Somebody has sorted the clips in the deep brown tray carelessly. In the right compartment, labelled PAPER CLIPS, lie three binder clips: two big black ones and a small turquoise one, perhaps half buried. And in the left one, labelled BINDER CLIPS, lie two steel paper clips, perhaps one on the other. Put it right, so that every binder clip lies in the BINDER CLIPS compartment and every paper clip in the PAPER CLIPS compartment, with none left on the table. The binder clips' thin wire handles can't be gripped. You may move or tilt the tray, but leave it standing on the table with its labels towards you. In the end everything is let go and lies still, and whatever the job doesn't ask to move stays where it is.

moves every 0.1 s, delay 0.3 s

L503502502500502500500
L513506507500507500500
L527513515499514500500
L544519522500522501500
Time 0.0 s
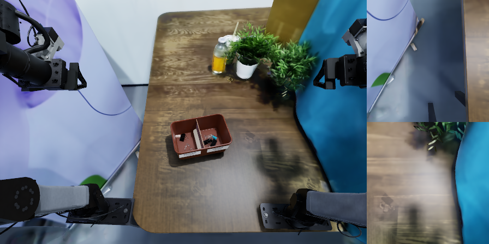C556 R595587336501587549600500498092 L416587342502588548600498499093

L560527524499529501500
L575533520499535501500
L587538512499540500500
L597542500499543500500
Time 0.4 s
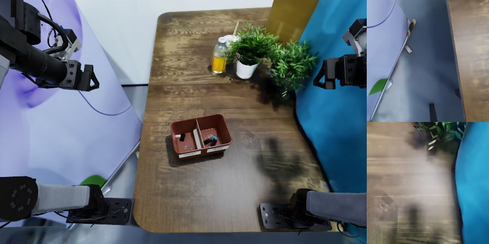C556 R595587336501587549600500498092 L425592347508588546599499484093

L601544487498544500500
L600545474498544500500
L594545463499543500500
L585542454499541500500
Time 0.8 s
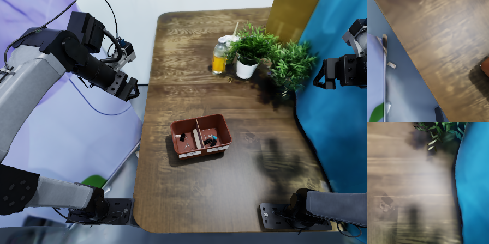C556 R595587336501587549600500498092 L454605352525589538583501444093

L573538450499537499500
L559532453499532499500
L543525460499525499500
L528516472499517499500
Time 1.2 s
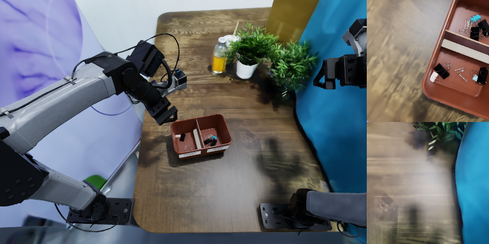C556 R595587336501587549600500498092 L486620341537590522549501413093

L516507485499510498500
L509502493499505498500
L507501496499504497500
L507501497499503498500
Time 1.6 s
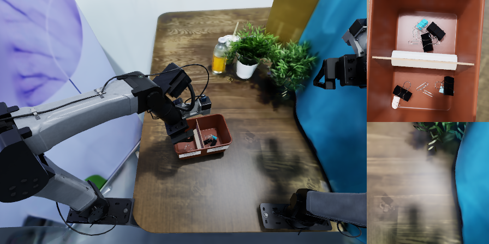C556 R595587336501587549600500498092 L499628330540591511526501403093

L507501496499503498500
L506501497499503498500
L506500497499503498500
L504500498
L503500499
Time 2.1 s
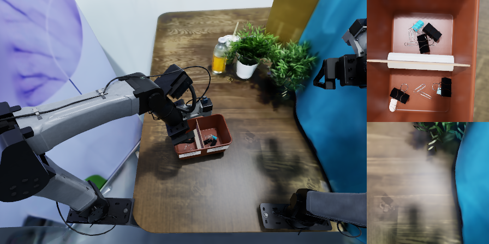C556 R595587336501587549600500498092 L500629329541591510524500403093

hold
hold
hold
hold
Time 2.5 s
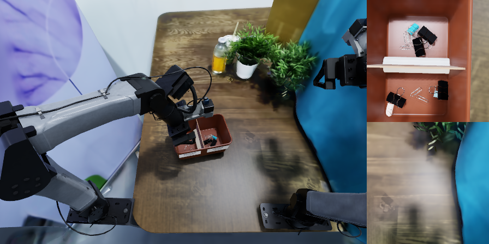C556 R595587336501587549600500498092 L501629328542590508522499403093

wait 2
L501506502501502502495
L503513504500505505495
L502522506500509510494
L502526508501512513494
L499528509503514515494
L497530510504516516494
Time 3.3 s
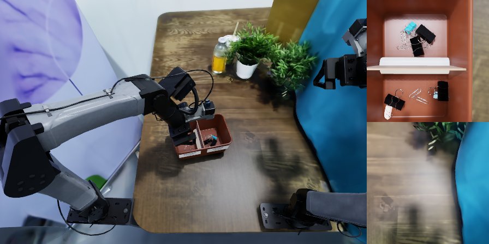C556 R595587336501587549600500498092 L502633328540592506519498402087

L494534509504514515494
L493536508504512513494
L492536507503511512494
L493523506503507508494
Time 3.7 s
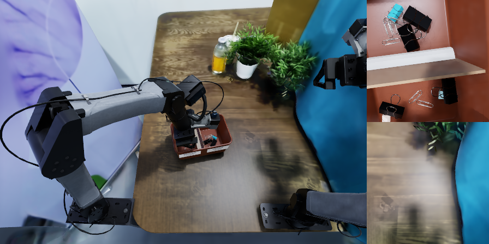C556 R595587336501587549600500498092 L502645329525597498505497400078

L494522505503504505494
L495521505503502503494
L492526502502501504494
L489524499500500505494
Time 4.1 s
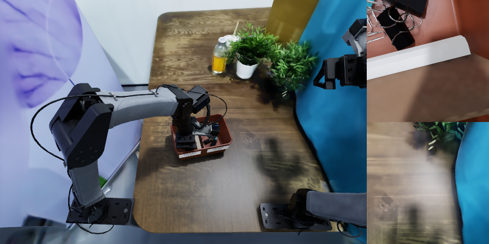C556 R595587336501587549600500498092 L501655330516599497495497400070

L491520500501500504494
L493516501501500503494
L493514501501500503494
L492513500500500503494
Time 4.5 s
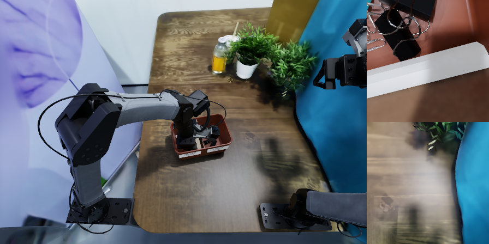C556 R595587336501587549600500498092 L502661332516599498494499400061

L492514500501499503494
L492512501501499503494
L490510500500499504494
L492506501500499504494
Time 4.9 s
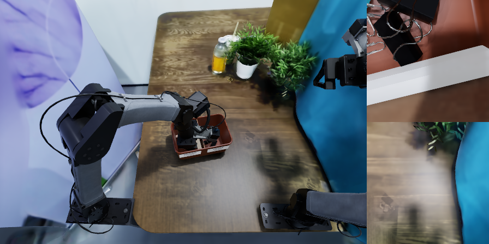C556 R595587336501587549600500498092 L503662332518598500493501400052

L492505501501499503494
L492505501501499503494
L492505501501499503494
L492505501501499504494
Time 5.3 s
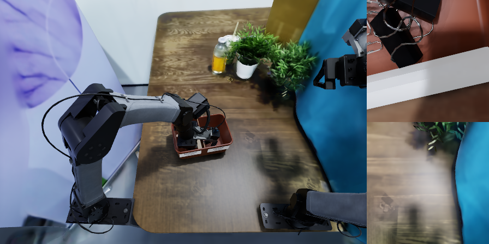C556 R595587336501587549600500498092 L502664332518598500493501400043

L492504501501499504494
L492504501501499503494
L493504502501499503494
L492504502501499503494
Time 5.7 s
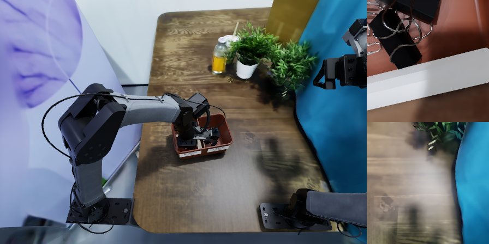C556 R595587336501587549600500498092 L503664332518598499493501400035

L492504502501499503494
L493504502501499503494
L493504502501499503494
L493504502501499503494
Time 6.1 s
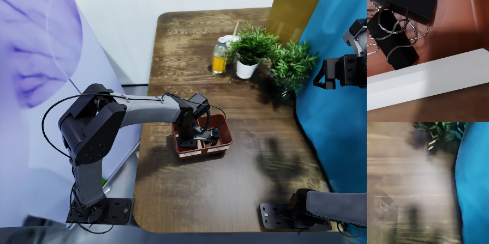C556 R595587336501587549600500498092 L503664331518598499493500400026

L493504502501499503494
L494504502501499503494
L494504502501499503494
L494504502501499503495
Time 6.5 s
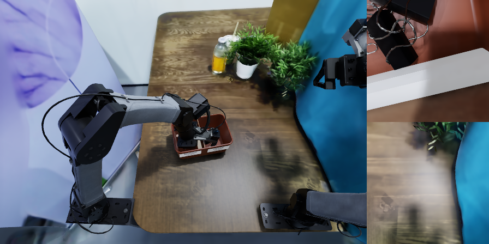C556 R595587336501587549600500498092 L503664331518598499493500400018

L494504502501499503495
L494504502501499503495
L494504502501499502495
L495504502501499502495
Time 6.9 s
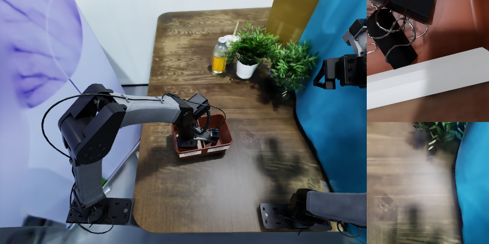C556 R595587336501587549600500498092 L502664331517598499493500400010

L494504501501499502495
L495504501501499502507
L495500502
L496497502
L496497503
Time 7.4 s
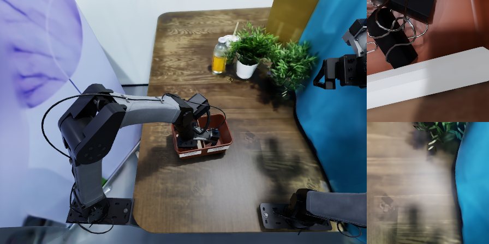C556 R595587336501587549600500498092 L502664331517598499493500400008

L497497503
L497497503
L497497503
L497497503
L497497503
L497497503
L497497503
L497497503
L497497504
L497497504
L497497504
L497497503
L497487503
L497477503
L499477504
L507477506502500497500
L512477507502500494500
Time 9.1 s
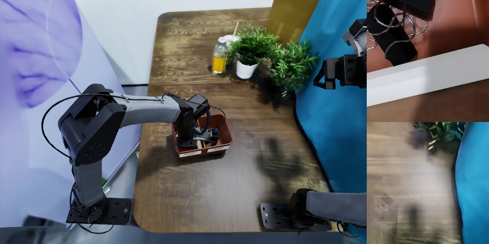C556 R595587336501587549600500498092 L501664331514599499493500400008

L513478507502500493500
L514479506502500493500
L514479506502500493500
L514475506502500492500
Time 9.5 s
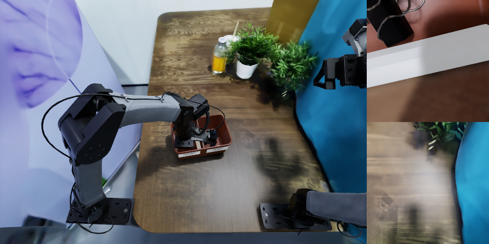C556 R595587336501587549600500498092 L498664331509600499493500400008

L512473504502500493500
L512464505502500493500
L511458505502500493500
L518446507502499494500
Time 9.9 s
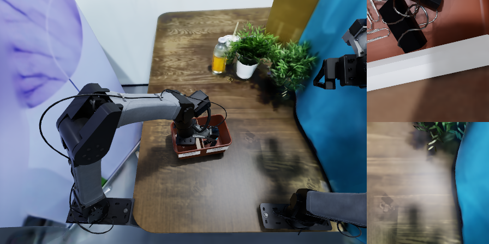C556 R595587336501587549600500498092 L500660333512599501493502400008

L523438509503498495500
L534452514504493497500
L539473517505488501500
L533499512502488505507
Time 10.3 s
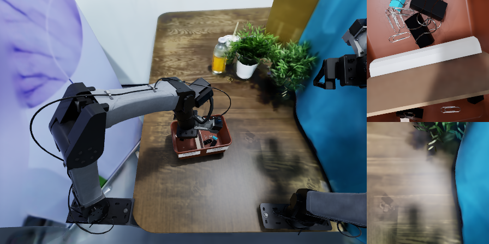C556 R595587336501587549600500498092 L503646335514599503493504400007

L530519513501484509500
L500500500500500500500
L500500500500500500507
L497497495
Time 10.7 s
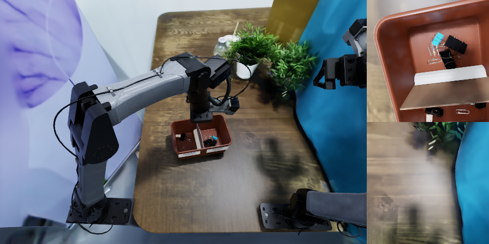C556 R595587336501587549600500498092 L514632341515598510502510400003

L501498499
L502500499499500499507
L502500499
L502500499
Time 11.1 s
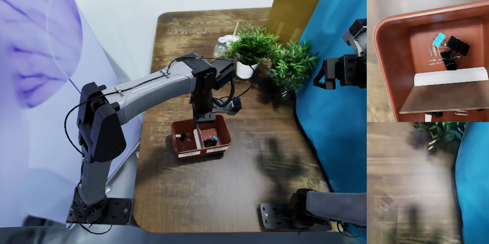C556 R595587336501587549600500498092 L514633341513599510503510401000

L502500499
L502500499
L502500499
L502489500
L501478500
L502483501
L503497502
L500507500
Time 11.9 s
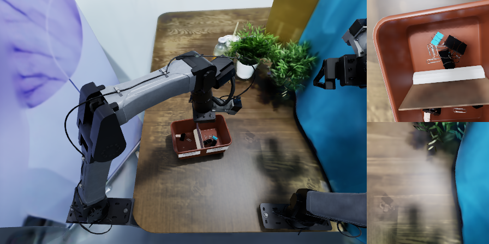C556 R595587336501587549600500498092 L514630340513599509503509400000

L499508500
L500509500
L500509500
L488513495497500501514
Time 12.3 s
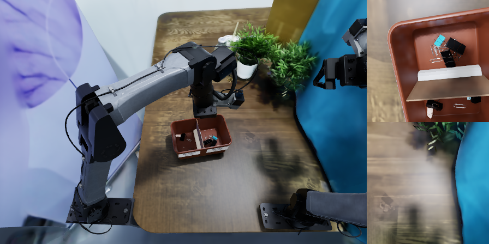C556 R595587336501587549600500498092 L515625341516598511503511401000

L477517491495501500509
L477512491496501499500
L478502491497502494511
L481497490499504490513
L479499488498504491507
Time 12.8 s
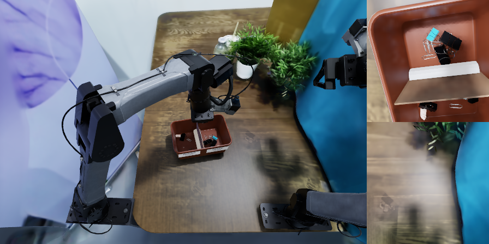C556 R595587336501587549600500498092 L511632339512599506503505400010

L483499489498504493500
L487500490498504493513
L489500491498505493513
L489499492499504493506
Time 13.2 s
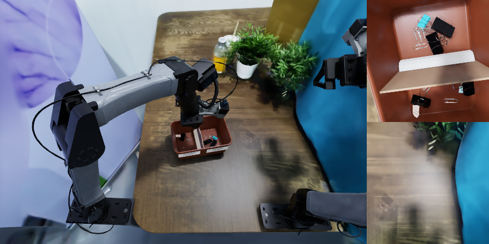C556 R595587336501587549600500498092 L506634337519598503502503400022

L490498493499504492500
L491498492499504493500
L492499491499505492507
L494500491499505492507
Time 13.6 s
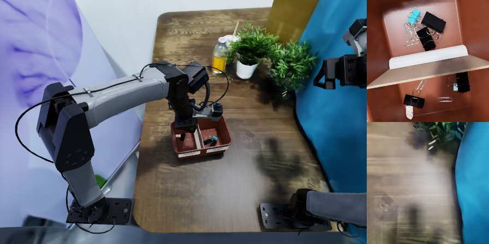C556 R595587336501587549600500498092 L503636335525597500499500400034

L495499492500504494500
L497497494500503495500
L497495496501502497500
L497495497501501497500
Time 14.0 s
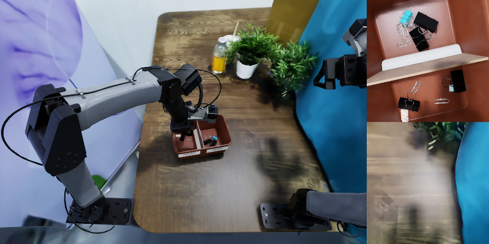C556 R595587336501587549600500498092 L501637333530595497495498400041

L497495497
L496495497
L497496498
L498498500
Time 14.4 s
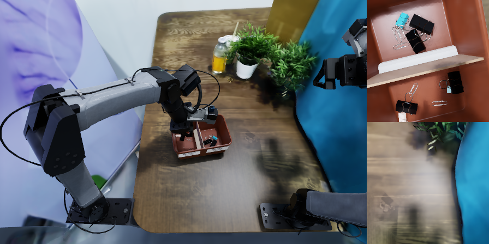C556 R595587336501587549600500498092 L501638332532595496494498400041

hold
hold
hold
hold
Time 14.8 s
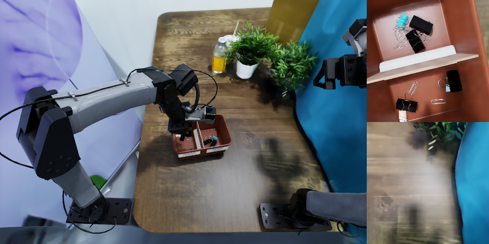C556 R595587336501587549600500498092 L501636332534594497493499400041

hold
L503505500500499502511
L505509501500497505511
L505516502500493509505
L505523505500490512500
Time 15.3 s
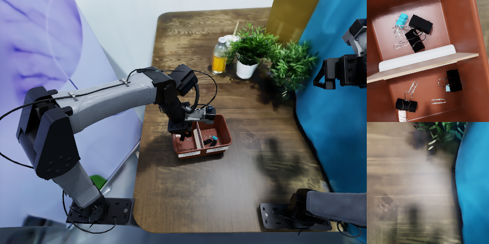C556 R595587336501587549600500498092 L501636332534594497493499400044

L506531506499487516500
L505533508500485518500
L502539507500485517500
L500542506501487514500
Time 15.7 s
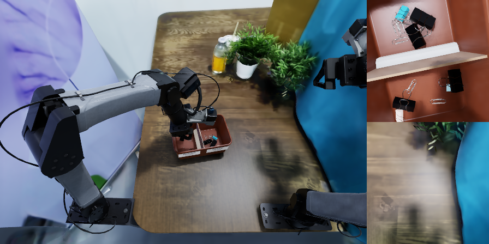C556 R595587336501587549600500498092 L501640332528596498499498400051

L498541504501490512500
L498539502501493509500
L496538499500495508500
L496535498500497507500
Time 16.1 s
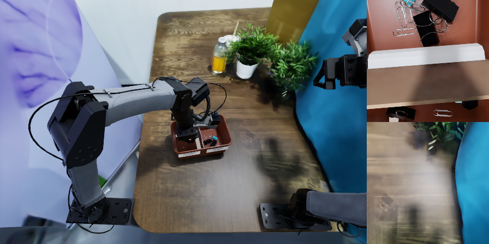C556 R595587336501587549600500498092 L501651334516599499511497401051

L496526497500498506500
L497523497500499506500
L498522498500499505500
L498522497500499505500
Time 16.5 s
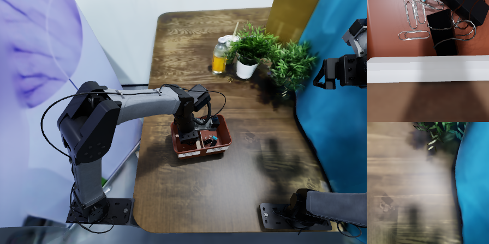C556 R595587336501587549600500498092 L501659336514599501516499401051

L497521496499499506500
L498520496500499505500
L499517498500499505500
L499514497500499505500
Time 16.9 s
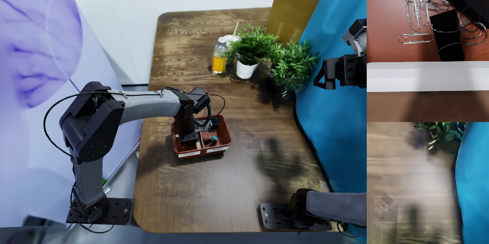C556 R595587336501587549600500498092 L501661336514599502516499401051

L498513497500499505500
L498512497500499505500
L498512497500500505500
L498512497500500505500
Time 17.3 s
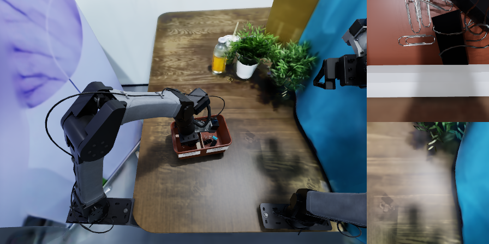C556 R595587336501587549600500498092 L501662336515599502517500401051

L499512497500500505500
L499512497500500505500
L499510497500499504495
L500506498500499502495
L500504499500499501494
L499504500500499501494
L499504500500500501494
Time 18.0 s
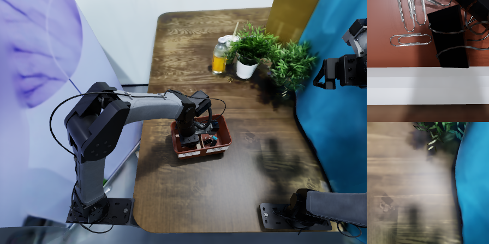C556 R595587336501587549600500498092 L501664336512599502517500401048

L499504500500500501494
L499504500500500502494
L498504500500500502494
L498504500500500501494
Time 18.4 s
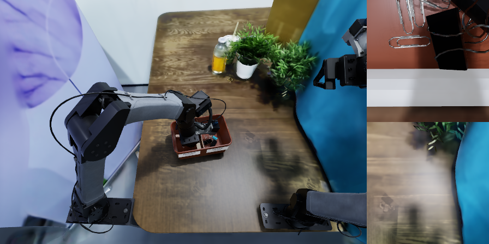C556 R595587336501587549600500498092 L502664335512599502517500401040

L498504501500500501494
L498504501500500501494
L497504501500500502494
L497504501500500502494
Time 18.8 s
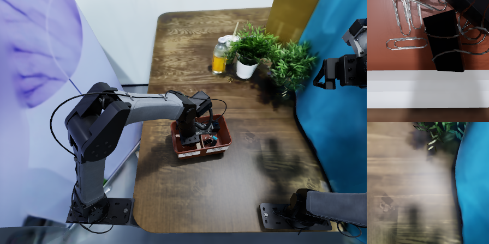C556 R595587336501587549600500498092 L502664335512599502517500401032

L497504501500500502494
L497504501500500502494
L497504501500500502494
L497504501500500502494
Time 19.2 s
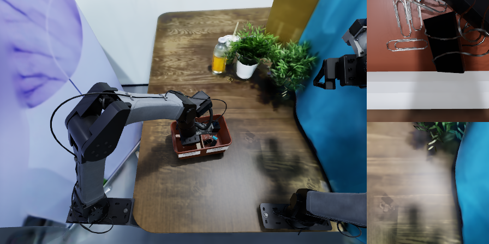C556 R595587336501587549600500498092 L502664335512599502517500401023

L497504501500500502494
L497504501500500501494
L497504501500500501495
L496504501499500502495
